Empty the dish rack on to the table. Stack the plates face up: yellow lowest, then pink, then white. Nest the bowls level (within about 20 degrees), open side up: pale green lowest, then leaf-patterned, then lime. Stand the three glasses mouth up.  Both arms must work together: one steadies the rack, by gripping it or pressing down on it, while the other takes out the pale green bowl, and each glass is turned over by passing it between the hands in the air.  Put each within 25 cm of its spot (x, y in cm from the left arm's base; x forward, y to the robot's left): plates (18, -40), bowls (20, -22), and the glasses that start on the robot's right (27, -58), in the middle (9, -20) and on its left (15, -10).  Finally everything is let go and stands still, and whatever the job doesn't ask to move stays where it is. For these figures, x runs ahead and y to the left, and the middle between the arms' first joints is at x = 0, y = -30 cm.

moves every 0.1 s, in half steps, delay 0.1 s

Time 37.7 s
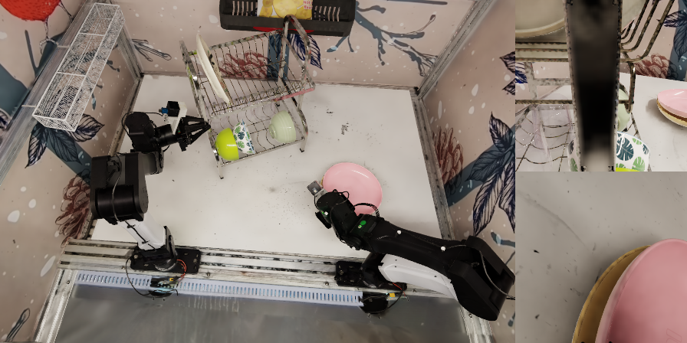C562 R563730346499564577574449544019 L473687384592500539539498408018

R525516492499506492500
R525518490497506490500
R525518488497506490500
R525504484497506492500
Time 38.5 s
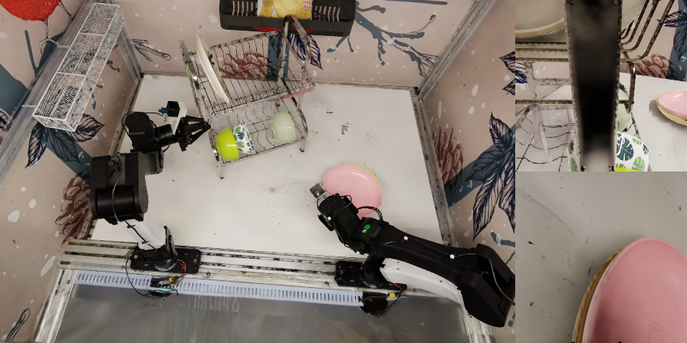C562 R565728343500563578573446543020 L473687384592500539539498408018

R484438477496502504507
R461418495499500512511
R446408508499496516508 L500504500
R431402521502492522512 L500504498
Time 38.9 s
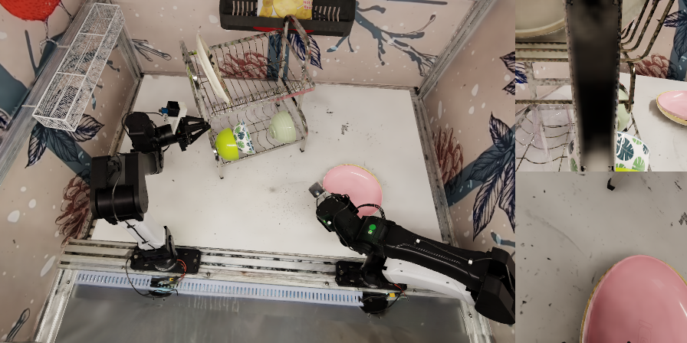C562 R559714341494560580576451543033 L473687384592500539539498408018

R420402528502490524508
R408402533500484526511 L500504500
R399400538500480530507
R391396543502478532500 L500504500
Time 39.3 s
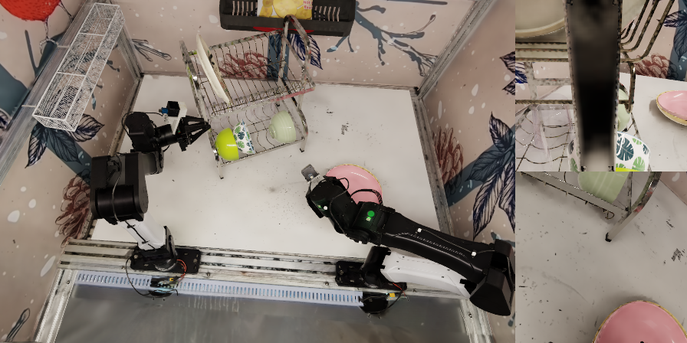C562 R547699347485557581578457545047 L473687384592500539539498408018

R389390545505478536500 L500504500
R387386547507478536500 L500504500
R387384547507476536500
R387382545507476536500 L500504500
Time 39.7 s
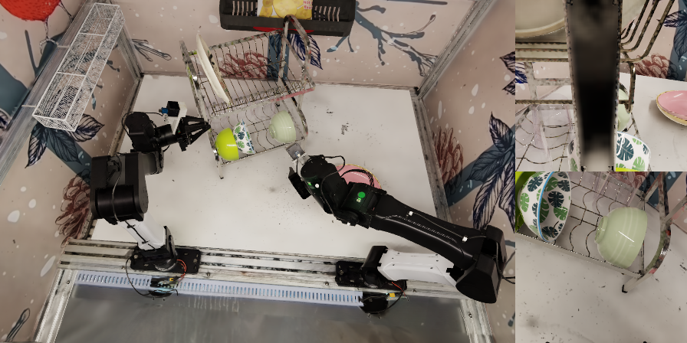C562 R531683355472551581581467549047 L473687384592500539539498408018

R387380545509476537500 L500504498
R387378541509476537500 L500504500
R389376539509476535500
R391374537509476535500 L500504500
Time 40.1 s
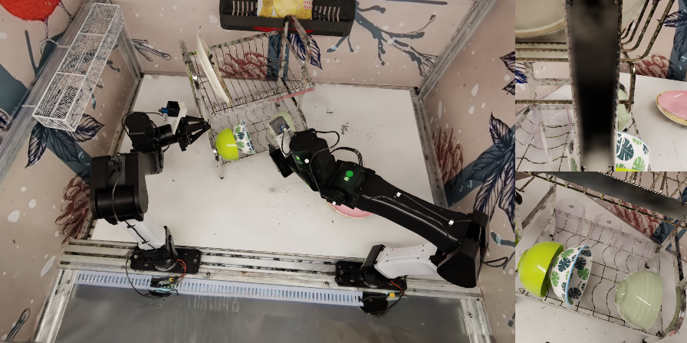C562 R515667362459543581581476554047 L473687384592500539539498408018

R392372534509476535500 L500504500
R398376532507478534500 L500504498
R402380532507478534500 L500504500
R410388527506478532500
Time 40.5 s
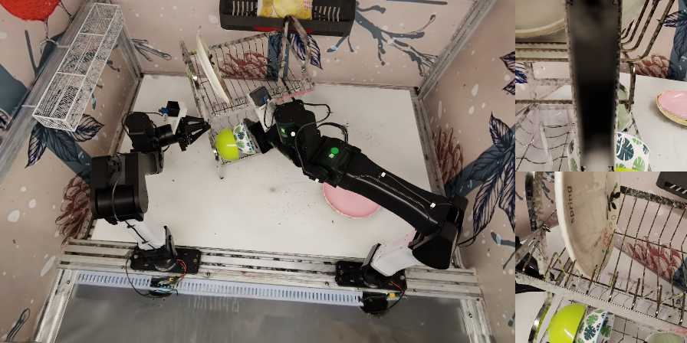C562 R500648369447531579580485559047 L473687384592500539539498408018

R416398523504478530500
R443430512502482522500
R468462500497486514500 L500504498
R487486493496488506500
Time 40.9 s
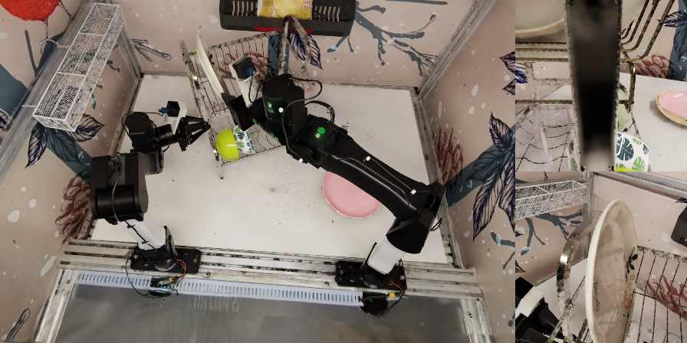C562 R490637373441523577578491562047 L473687384592500539539498408018

R492490495496490506500 L500504500
R492486495498492506500 L500504500
R492486497498492506500 L500504498
R494486496498494506500 L500504500
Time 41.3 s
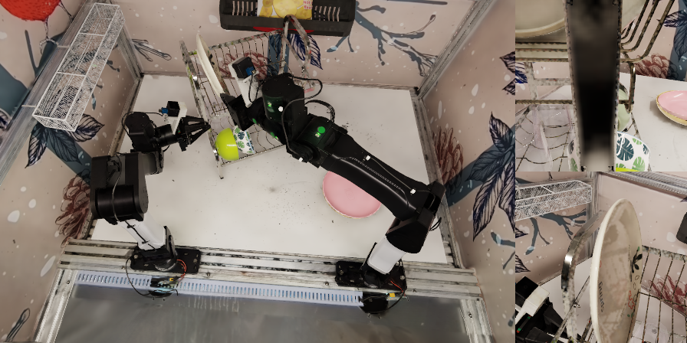C562 R490636372439523575576493564047 L473687384592500539539498408018

R496490498498496504500
R496498498 L500504498
R496502498 L500504500
R498504500 L500504500
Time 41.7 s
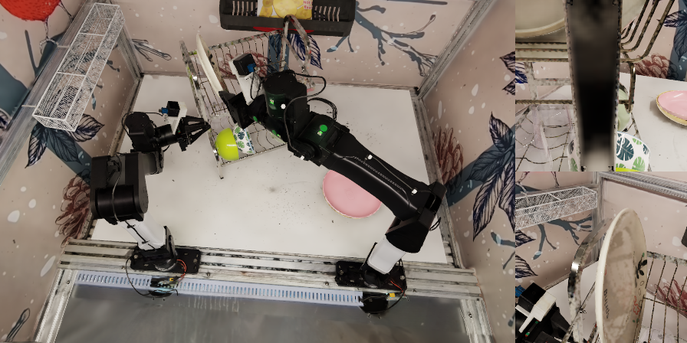C562 R489635372437522574575495566047 L473687384592500539539498408018

hold
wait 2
L500504498
R481504519
R465510539 L500504500
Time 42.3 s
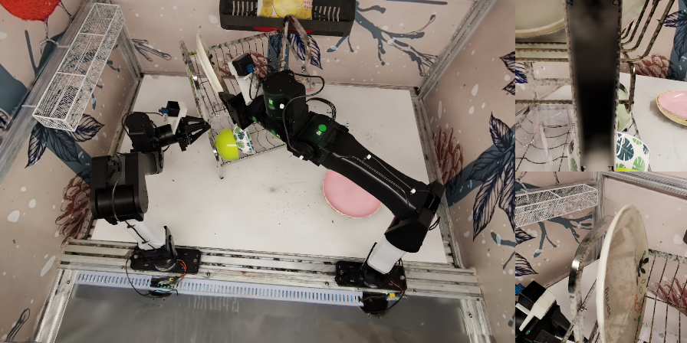C562 R488635372437523574575495566047 L473687384592500539539498408018

R458516547
R460522547
R469514537500500500494 L500504498
R474502528502500502494 L500504498
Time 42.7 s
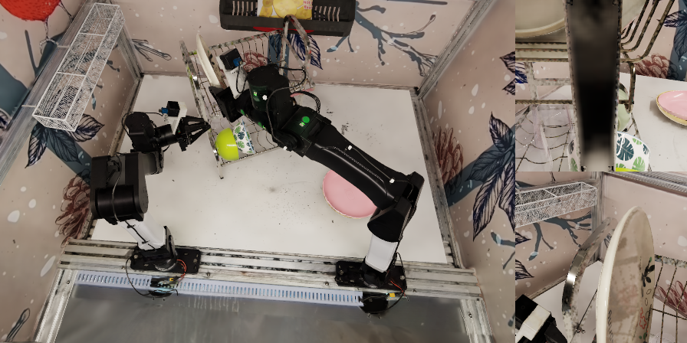C562 R481639380437524574576495565045 L473687384592500539539498408018

R480498524502500502491 L500504498
R478502526502500502494 L500504498
R486506521500500500461 L500504498
R493508513500500498463 L500504500
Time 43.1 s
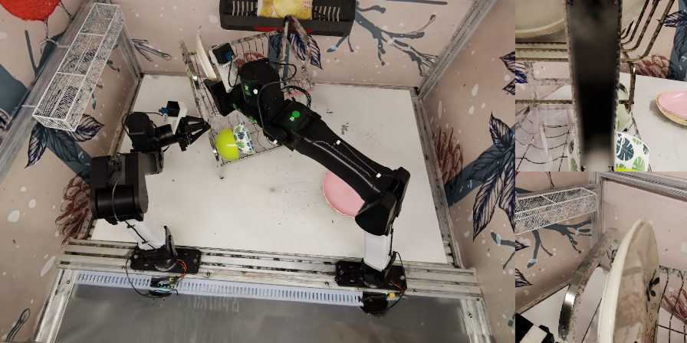C562 R477638384437522575576495565015 L473687384592500539539498408018

R498506504500498498485 L500504498
R498506502502498496493 L500504498
R498506502504498496493 L500504498
R498506500504498496493 L500504498
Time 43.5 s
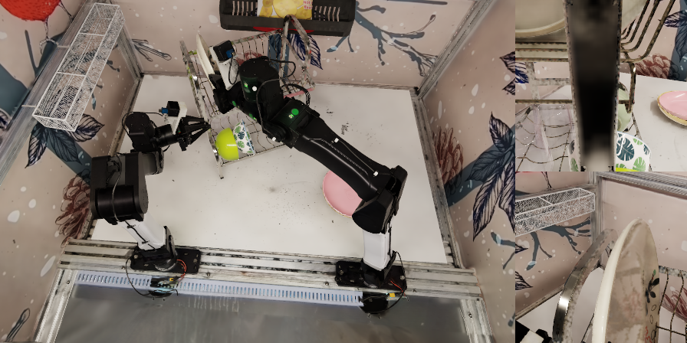C562 R478638385437522575576498565008 L473687384592500540540498408018

R502494500500498502493 L500504498
R508480499499498510493 L500504498
R508466499497498516493 L500504498
R510450497498498522493 L500504498
R511432493506500524494 L500504498
R513416489512500525494 L500504498
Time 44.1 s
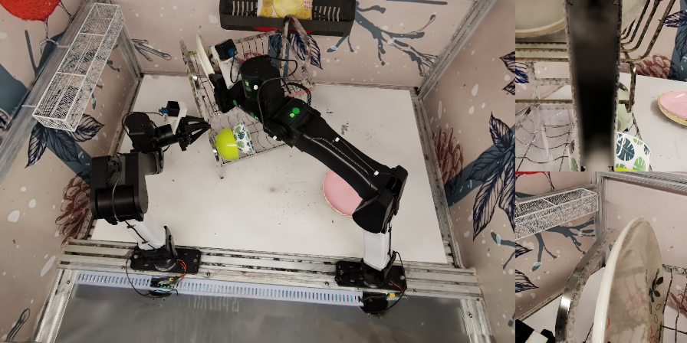C562 R478638385435523573575503566007 L473687384592500540540498408018

R521396480524502526494 L500504498
R530376472532502530494 L500504498
R543362457541502531494 L500504498
R545362458539502531494 L502504498
